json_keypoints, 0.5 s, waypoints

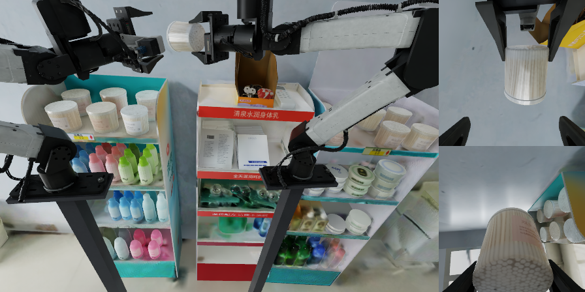R 212 -22 317, 70 70 -12, -9 -9 -99, 69. L 189 83 319, 65 -75 15, 3 -17 -99, 93. Camera -418 -1 408, 81 -14 -57, -13 -99 6
{"right": {"points": [128.2, -106.1, 331.3, 216.2, -18.0, 360.9, 208.6, -25.7, 272.7]}, "left": {"points": [111.4, 172.3, 301.3, 191.0, 73.3, 263.2, 187.8, 92.5, 374.6]}}

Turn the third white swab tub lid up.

{"right": {"points": [127.9, -106.7, 332.7, 215.4, -19.4, 358.0, 208.9, -25.4, 280.3]}, "left": {"points": [140.4, 119.5, 313.3, 211.7, 22.0, 258.2, 218.3, 29.1, 371.7]}}
